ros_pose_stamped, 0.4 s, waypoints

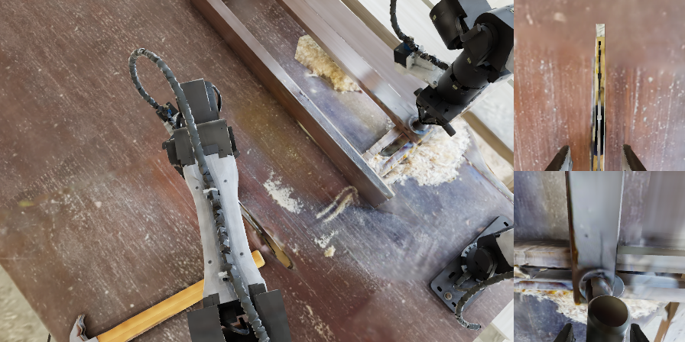R 258 -337 102, -2 1 -100, 2 -100 -1, 41. L 466 25 39, 23 1 -97, 1 -100 0, 36. Camera 239 90 780, 20 -17 -97, -65 -76 0
right_pose: {position: {x: 0.2585, y: -0.3374, z: 0.1016}, orientation: {x: -1.000, y: -0.010, z: 0.010, w: 0.003}}
right_gripper: {position: 0.0412}
left_pose: {position: {x: 0.4658, y: 0.0251, z: 0.0394}, orientation: {x: -0.993, y: -0.007, z: -0.117, w: 0.002}}
left_gripper: {position: 0.0361}

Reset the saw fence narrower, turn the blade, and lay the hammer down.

right_pose: {position: {x: 0.2590, y: -0.3375, z: 0.1036}, orientation: {x: -1.000, y: -0.010, z: 0.008, w: 0.001}}
right_gripper: {position: 0.0416}
left_pose: {position: {x: 0.4587, y: 0.0277, z: 0.0514}, orientation: {x: -0.993, y: -0.005, z: -0.116, w: 0.003}}
left_gripper: {position: 0.0364}
